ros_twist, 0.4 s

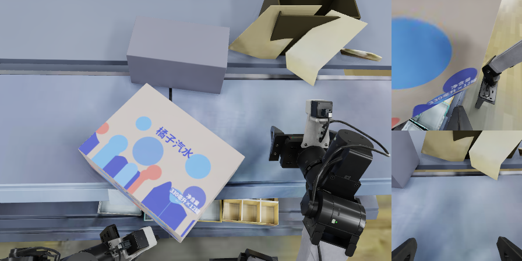R 278 -276 95, 85 1 -53, 0 -100 -1, 92. L 66 31 22, 36 -83 -44, -92 -38 -3, 0. Camera 1 -6 708, 41 -8 -91, -3 -100 7

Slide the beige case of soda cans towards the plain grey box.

right_twist: {linear: {x: 0.000, y: 0.000, z: 0.000}, angular: {x: 0.00, y: 0.00, z: 0.00}}
right_gripper: {position: 0.092}
left_twist: {linear: {x: 0.000, y: -0.001, z: 0.000}, angular: {x: 0.00, y: 0.01, z: -0.01}}
left_gripper: {position: 0.000}
